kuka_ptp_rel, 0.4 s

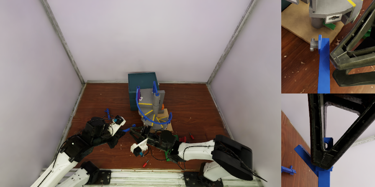R joints 62 86 28 57 -6 -71, 186 86 205, 37 93 -1, 32 -12 94, 24. L joints -34 40 45 -43 16 7, 175 135 214, 47 -65 -60, -76 -64 9, 14. Camera -110 35 874, 64 1 -77, 2 -100 0

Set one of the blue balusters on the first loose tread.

R: PTP_REL {A1 -0.33, A2 -5.74, A3 -3.63, A4 -2.53, A5 -0.30, A6 0.03}
L: GRIP(0.0)
